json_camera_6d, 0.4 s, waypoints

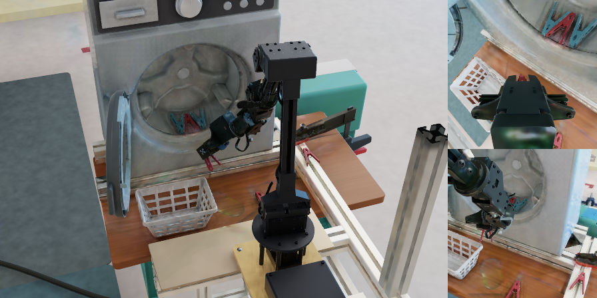R -34 4 1246, -62 44 65, 55 -34 76, 18. Camera 915, 0 -77 -63
{"arm": {"position": [-0.034, 0.004, 1.246], "rotation": [-0.562, -0.827, 0.033, 0.552, -0.344, 0.760], "gripper": 0.018}}

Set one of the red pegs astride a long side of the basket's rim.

{"arm": {"position": [-0.082, 0.021, 1.227], "rotation": [-0.540, -0.764, -0.353, 0.178, -0.514, 0.839], "gripper": 0.011}}
